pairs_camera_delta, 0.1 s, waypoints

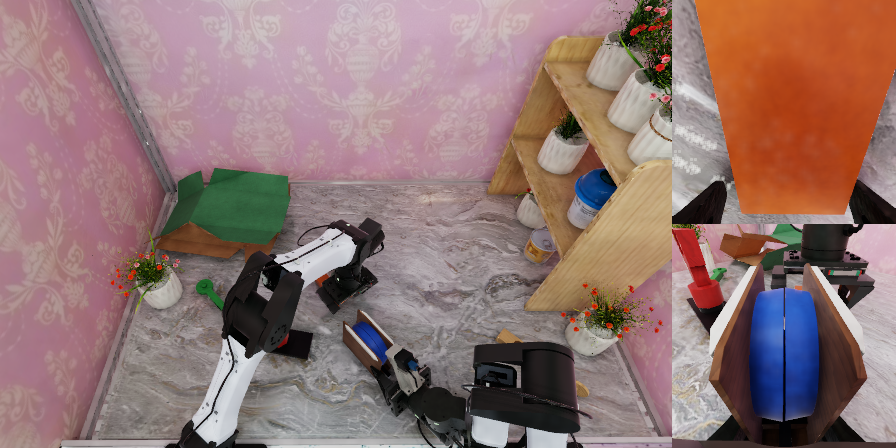R 100 297 845, -60 -41 69, 78 -49 39, 44. L 26 185 974, 0 63 77, 79 -48 39, 87. Camera 891, 0 -62 -78

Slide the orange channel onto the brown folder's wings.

R: position x=+1 y=+2 z=+2 rotation rx=-0.6 ry=+0.5 rz=-0.5 grip=-5 | L: position x=-14 y=-19 z=+7 rotation rx=-0.1 ry=-0.3 rz=-0.8 grip=+1
